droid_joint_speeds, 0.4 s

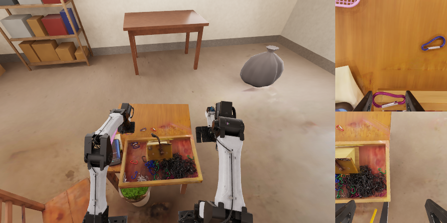R joints -13 76 97 -83 -6 -11, 273 -278 302, 48 0 -88, -2 -100 -1, 95. L joints -9 133 116 -60 -3 -8, 505 158 59, 24 2 -97, -1 -100 -3, 46. Camera -114 -64 876, 70 -4 -72, -7 -100 0

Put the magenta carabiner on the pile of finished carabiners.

[0.00, 0.00, 0.00, 0.00, 0.00, 0.00, 0.00, -0.20, -0.41, -0.71, 0.31, -0.01, -0.13, 0.55]
